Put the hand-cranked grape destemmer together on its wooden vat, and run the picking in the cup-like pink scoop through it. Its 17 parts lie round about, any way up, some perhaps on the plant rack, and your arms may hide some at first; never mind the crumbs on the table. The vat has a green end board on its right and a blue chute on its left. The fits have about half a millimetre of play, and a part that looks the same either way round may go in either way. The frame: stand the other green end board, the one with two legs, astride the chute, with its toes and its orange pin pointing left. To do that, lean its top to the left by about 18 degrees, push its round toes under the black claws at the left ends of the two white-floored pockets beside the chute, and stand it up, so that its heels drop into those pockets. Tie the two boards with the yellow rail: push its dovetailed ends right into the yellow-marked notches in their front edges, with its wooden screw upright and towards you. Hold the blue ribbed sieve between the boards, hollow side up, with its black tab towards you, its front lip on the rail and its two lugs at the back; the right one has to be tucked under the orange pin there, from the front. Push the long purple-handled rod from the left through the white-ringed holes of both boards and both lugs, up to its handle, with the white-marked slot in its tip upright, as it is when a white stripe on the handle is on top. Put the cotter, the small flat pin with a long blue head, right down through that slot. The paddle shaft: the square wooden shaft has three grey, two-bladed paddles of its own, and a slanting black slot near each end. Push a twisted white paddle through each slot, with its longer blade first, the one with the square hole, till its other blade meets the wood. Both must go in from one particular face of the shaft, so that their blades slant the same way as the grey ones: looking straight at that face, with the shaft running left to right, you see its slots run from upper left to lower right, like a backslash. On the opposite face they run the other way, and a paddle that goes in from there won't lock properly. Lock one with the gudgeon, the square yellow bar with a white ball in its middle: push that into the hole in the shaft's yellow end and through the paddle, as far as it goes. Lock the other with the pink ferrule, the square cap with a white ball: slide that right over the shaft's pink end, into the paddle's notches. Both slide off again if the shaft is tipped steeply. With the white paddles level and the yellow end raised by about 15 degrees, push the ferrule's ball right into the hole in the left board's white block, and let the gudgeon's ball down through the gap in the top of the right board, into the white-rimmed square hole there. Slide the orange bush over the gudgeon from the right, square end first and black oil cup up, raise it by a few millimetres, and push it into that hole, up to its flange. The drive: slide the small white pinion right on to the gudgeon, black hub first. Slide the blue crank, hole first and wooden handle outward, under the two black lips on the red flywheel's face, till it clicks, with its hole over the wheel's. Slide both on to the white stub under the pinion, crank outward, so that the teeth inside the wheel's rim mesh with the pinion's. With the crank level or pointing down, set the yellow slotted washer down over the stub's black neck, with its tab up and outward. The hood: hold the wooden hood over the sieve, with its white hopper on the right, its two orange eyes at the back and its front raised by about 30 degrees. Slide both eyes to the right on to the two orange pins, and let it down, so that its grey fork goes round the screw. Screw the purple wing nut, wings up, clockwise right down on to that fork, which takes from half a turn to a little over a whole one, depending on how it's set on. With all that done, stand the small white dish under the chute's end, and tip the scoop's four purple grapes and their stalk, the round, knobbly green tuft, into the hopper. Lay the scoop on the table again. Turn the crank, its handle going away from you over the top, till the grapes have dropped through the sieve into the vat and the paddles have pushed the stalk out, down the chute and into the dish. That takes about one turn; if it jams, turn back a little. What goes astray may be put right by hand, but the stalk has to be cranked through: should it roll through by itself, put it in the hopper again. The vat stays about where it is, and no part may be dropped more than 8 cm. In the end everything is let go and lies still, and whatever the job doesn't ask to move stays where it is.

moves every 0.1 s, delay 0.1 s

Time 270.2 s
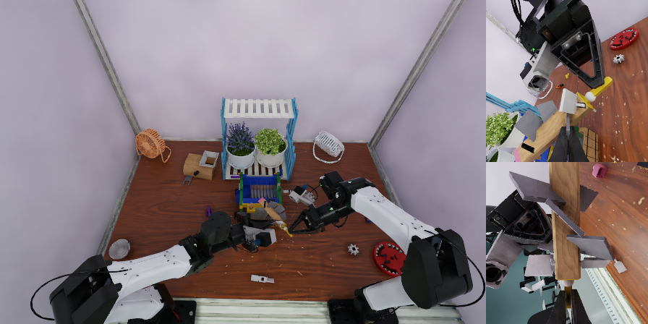C550 R533672327412537471532592523006 L523667333589518542521565427003

R498500504
R498500504
R498500504
R498500503
R498500503
R500500500500500500494
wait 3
R500500500500500500514
R500500500500500500509
R500500500500500500506
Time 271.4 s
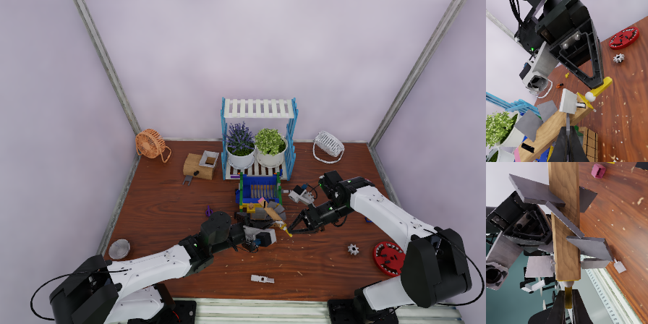C550 R532672328412538471532592523012 L523668332589519541520564426003

R501502496 L498497505
R501502496 L498497506
R501502496 L498497506
R501502496 L498497505
R501502496 L499497504
R501502496 L499497503
R501502496 L499497503
R501501497 L500497503
